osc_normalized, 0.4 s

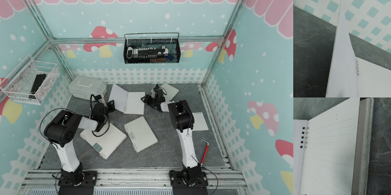R 537 -57 34, 54 66 -52, 5 -64 -76, 60. L 472 183 98, 95 -16 -28, 1 -85 52, 23. Camera -130 -79 882, 64 1 -77, 0 -100 -1

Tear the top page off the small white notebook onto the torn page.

[-0.023, 0.084, -0.107, -0.019, 0.147, -0.021, -0.26, -0.036, 0.080, -0.065, -0.414, -0.006, -0.037, 0.53]
